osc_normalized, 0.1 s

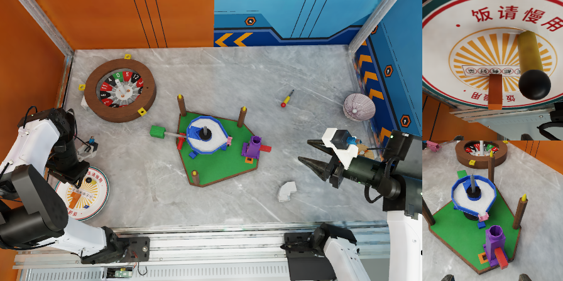R 217 -221 268, 53 73 -44, 82 -57 3, 44. L 195 437 85, -43 23 -87, -41 -91 -4, 39. Camera 33 21 837, 36 -1 -93, -3 -100 0

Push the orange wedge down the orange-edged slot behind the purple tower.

[0.000, 0.000, 0.000, 0.002, -0.004, -0.002, 0.04, 0.000, 0.000, 0.000, 0.000, 0.000, 0.000, 0.17]
